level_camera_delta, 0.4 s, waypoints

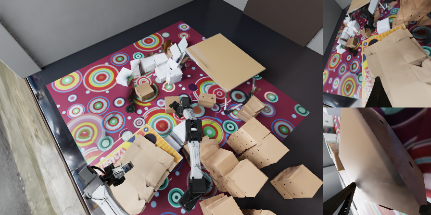R 98 1211 701, -47 75 47, 62 66 -43, 91. L -190 891 181, 43 65 63, 54 37 -75, 0. Camera 1260, 0 86 51, 100 0 0

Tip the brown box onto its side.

R512501504504495497499 L500500500500500500500
